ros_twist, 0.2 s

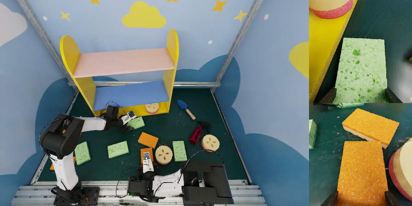R 142 -31 18, 76 11 -64, 16 -99 2, 59. L 397 86 14, 32 -64 -70, -90 -43 -1, 63. Camera -51 -55 800, 63 -2 -78, -1 -100 2

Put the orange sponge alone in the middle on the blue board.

right_twist: {linear: {x: 0.000, y: 0.006, z: 0.009}, angular: {x: 0.04, y: 0.00, z: 0.00}}
right_gripper: {position: 0.052}
left_twist: {linear: {x: 0.010, y: -0.003, z: 0.055}, angular: {x: -0.01, y: -0.06, z: -0.01}}
left_gripper: {position: 0.050}
